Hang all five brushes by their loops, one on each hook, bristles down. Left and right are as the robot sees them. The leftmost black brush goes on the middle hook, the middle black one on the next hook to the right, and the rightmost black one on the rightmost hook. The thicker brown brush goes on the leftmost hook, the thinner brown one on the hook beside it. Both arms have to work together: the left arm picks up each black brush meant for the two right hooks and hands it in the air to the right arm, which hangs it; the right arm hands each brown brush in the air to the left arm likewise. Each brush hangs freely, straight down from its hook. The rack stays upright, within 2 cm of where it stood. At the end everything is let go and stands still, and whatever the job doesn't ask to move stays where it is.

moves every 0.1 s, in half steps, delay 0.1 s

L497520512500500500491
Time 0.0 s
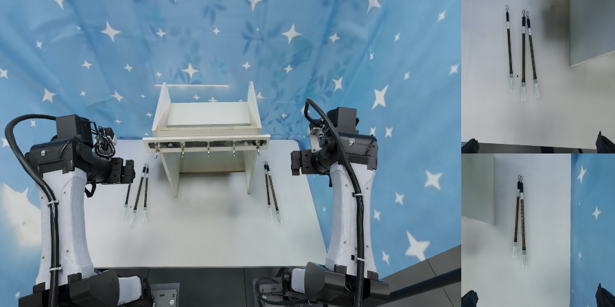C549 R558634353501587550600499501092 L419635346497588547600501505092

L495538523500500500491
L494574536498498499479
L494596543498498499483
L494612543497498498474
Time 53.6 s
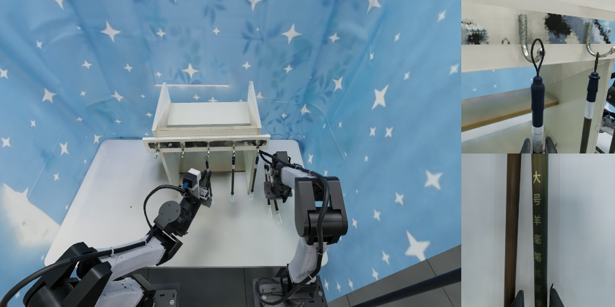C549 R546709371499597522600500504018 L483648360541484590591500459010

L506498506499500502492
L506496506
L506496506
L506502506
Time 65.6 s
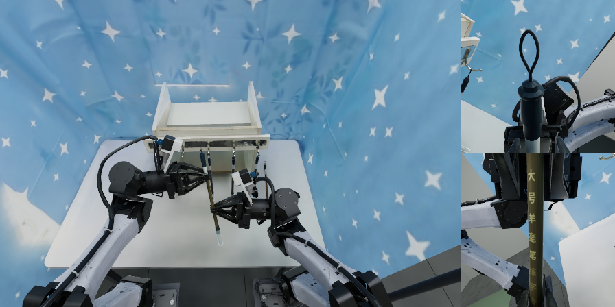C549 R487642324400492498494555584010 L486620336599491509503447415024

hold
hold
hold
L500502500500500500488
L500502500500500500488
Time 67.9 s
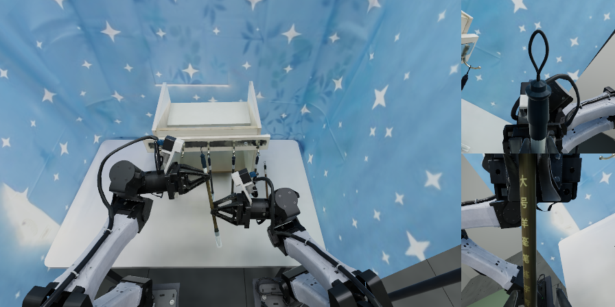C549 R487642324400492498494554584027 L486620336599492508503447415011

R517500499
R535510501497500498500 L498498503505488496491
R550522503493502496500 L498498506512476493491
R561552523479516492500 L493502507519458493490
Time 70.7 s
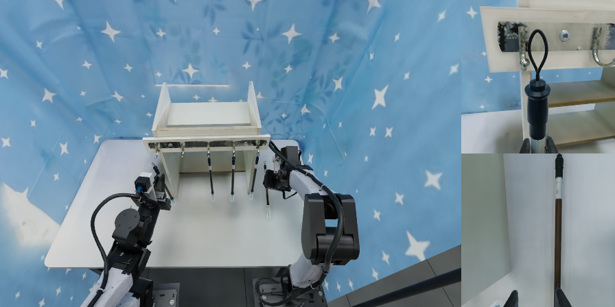C549 R538693377475586544595530496027 L447645354512491599599501488011

R491502499498494499500 L501512498
R493502500 L501504498
R496502500
hold
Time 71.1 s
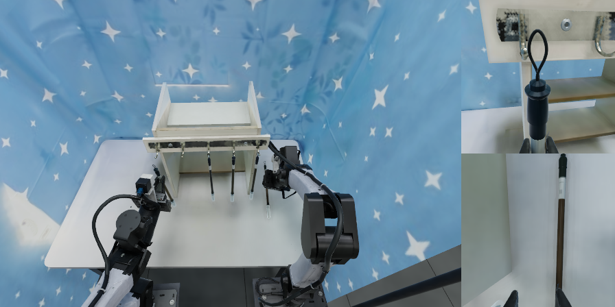C549 R537693377474586543595530497027 L447647354512492599599501488011

hold
hold
hold
R500514500494500501492 L498502506
R502528501489500498492 L496504510
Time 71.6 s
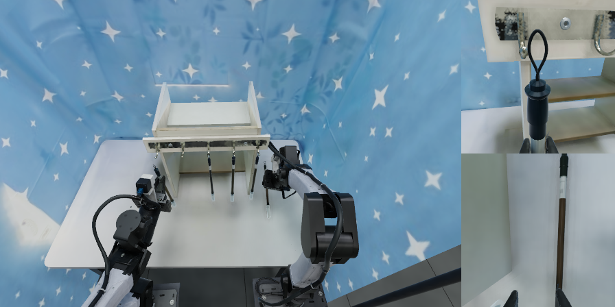C549 R537694377474587543596529498025 L447647354513492599599501487011

R504544500483500496495 L496504514
R506552502482500495500 L496508517496502500491
R509550501483500494500 L496508517
R507546500483500494500 L496500517
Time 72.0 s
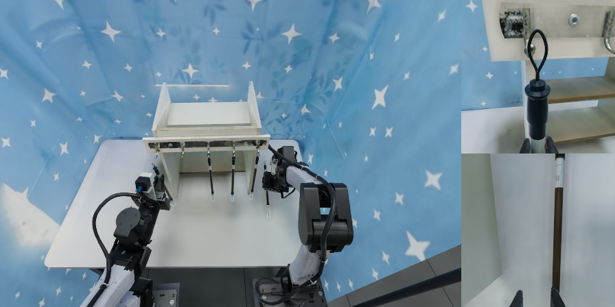C549 R537701377475591534596528495019 L445649356512493599599501488011

R508536498487500494500 L499492516
R509530501490500494500 L500490514499502497491
R508522498492500495500 L501488513
R507518500493500496500 L501482513
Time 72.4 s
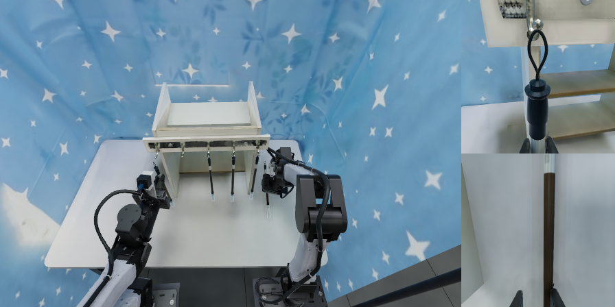C549 R538706377477594527596526494019 L445652359513496599599502488011

R506520494493500496500 L501476513
R507520493493500496500 L501472510505500496491
R505520492495500497500 L502470508507500497491
R506520490495502497500 L500466507507500497491
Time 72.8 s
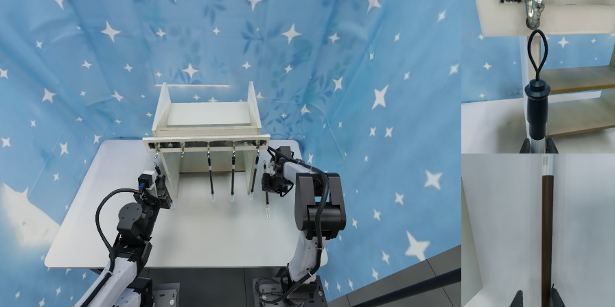C549 R538707378477594526596526494019 L445653359513498599599502487011

R505520489495502497500 L500468507507500497491
R505520489495502497500 L500466507507500497491
R505518489495502497500 L501476506
R504518490 L501488503
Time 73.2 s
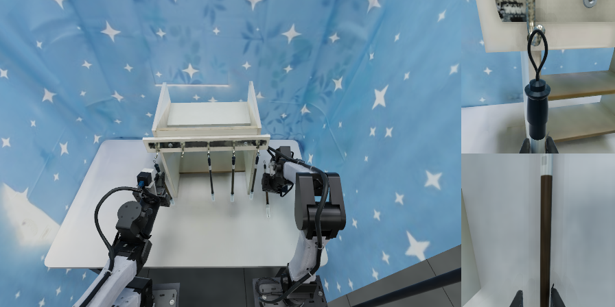C549 R539707378478594525597525494019 L445650360513496599599502487010

R502516489
R500506493
R500502493
R500502493
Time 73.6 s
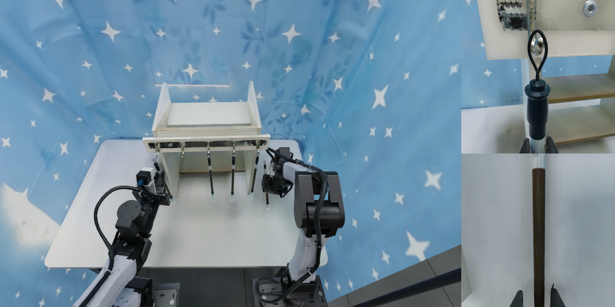C549 R539709377479595524597523493019 L445649360513495599599501487010

R500502493
R500502493
R500502493 L501500503
R500502493 L501500506
R500502493 L501500506
R500502493 L501498506499500502491
R500502493 L501494506
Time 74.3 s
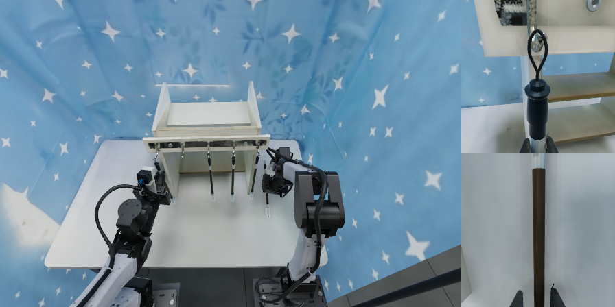C549 R539709377479595524597523493019 L445650361513496599599501487010

R500502493 L503494507
R500502493 L503502507
R500502493 L502502508497500501491
R500502493 L500500507
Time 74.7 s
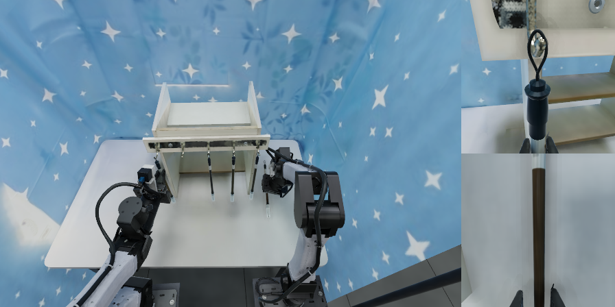C549 R539709377479595524597523493019 L445650362513497599599501487010

R500502493 L500498507
R500502493 L499506509
R500502493 L501506510
R500502493 L499504509
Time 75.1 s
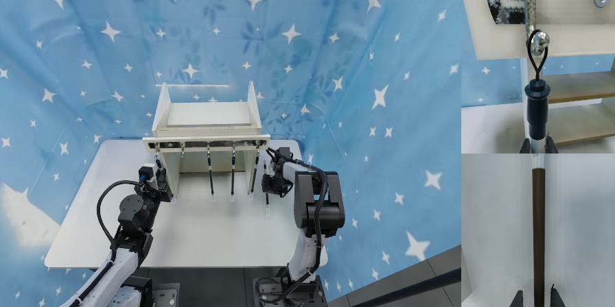C549 R539709377479595524597523493019 L445650364513498599599501487010

R500502493 L499504509
R500502493 L499502509
R500502493 L501502510
R500502493 L501500506
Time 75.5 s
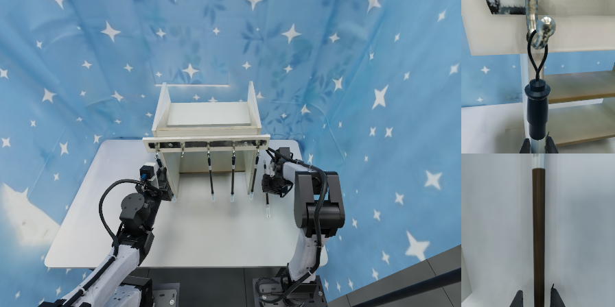C549 R539709377479595524597523493019 L445652365513498599599501487010

R500502493
R500502493
R500502493
R500502493
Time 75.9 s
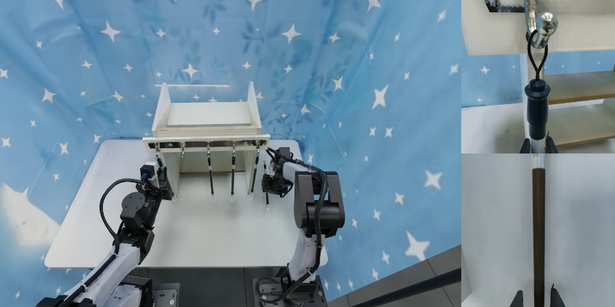C549 R539709377479595524597523493019 L445652366513498599599501487010

R500502493
R500502493
R500502493
R500502493
R500502493499500502489 L500502500501500498514
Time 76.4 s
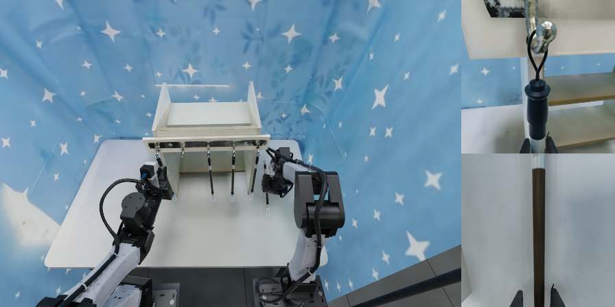C549 R539709377479595524597523493019 L445651366513497599599501487010

R500502493499500502489 L500504500501500498505
R499502494499500502487 L500508500498500499516
R499500494499500502490 L498510499496500500510
R499500494499500502491 L499510497497500501506
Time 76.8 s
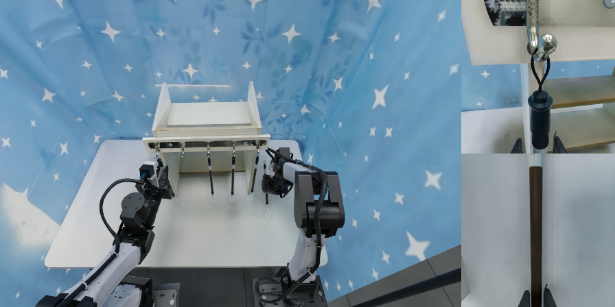C549 R539709377479595524597523493009 L445650366513496599599501487025

R499500494499500502492 L499508497
R499500494499500502492 L499506497
R498500496 L499506497
R498500496 L499506490
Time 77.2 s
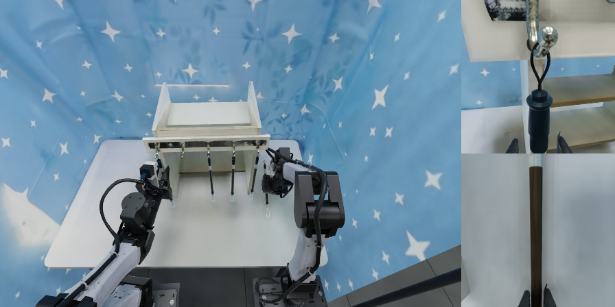C549 R539709377479595524597523493009 L446651366513496599599500487028

R499500494 L497506482
R498486496504500500492 L496500469498502499505
R498472496507502500492 L496496457498502499505
R499438497510502499492 L510484440502514489509
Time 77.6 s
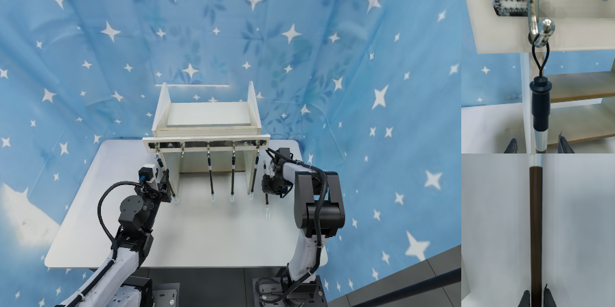C549 R539709377479595524597523493009 L445651363513498599599500487031

R500406504514504500492 L525478428505524482507
R502392494518504502492 L549466439504540472509
R501392487519504503492 L570460454501554465506
R509386460524508511492 L581458469494564461509
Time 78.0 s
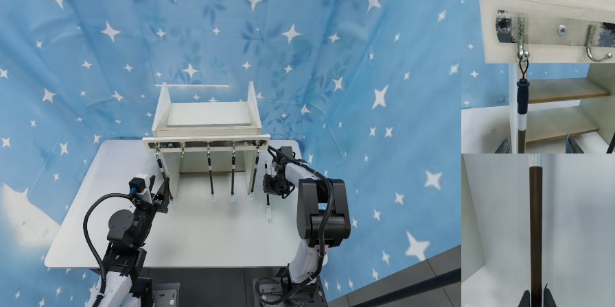C549 R539701373479595525597523493009 L448646352524492597596492475043

R515384436525512521492 L587448475491570459507
R523372422535518534492 L585434474491572459510
R528362426545522545492 L580430471490574460507
R523366427553518551492 L569436463486574463510
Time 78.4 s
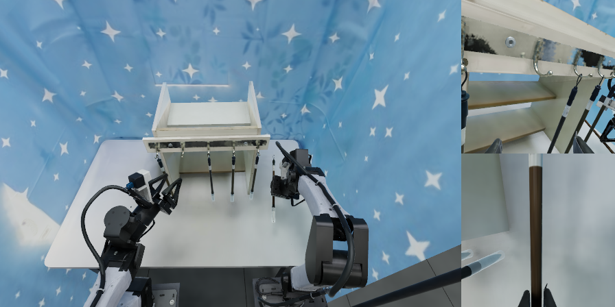C549 R543684361473588540594534490009 L459640349552488585580473447056

R514370433560514550492 L559442457482576465507
R498376437568504546492 L552442448479578470505
R484376440574498540492 L550442444474580474500
R458374447579484532492 L554438437469582482500
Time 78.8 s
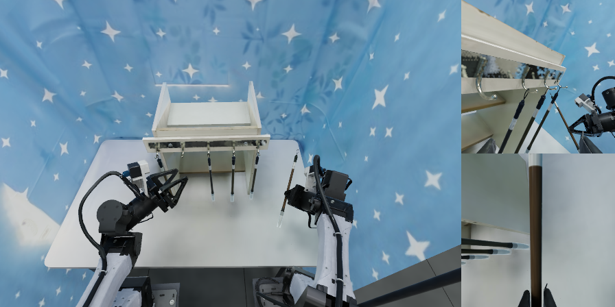C549 R549667350464563569582556491009 L466630344576479562551459424065

R434376451579472525492 L558440435464582489500
R400380460566454523492 L553446436465574499500
R377386466552442523492 L547456445463566505500
R360396470534434529492 L540468452467554507500
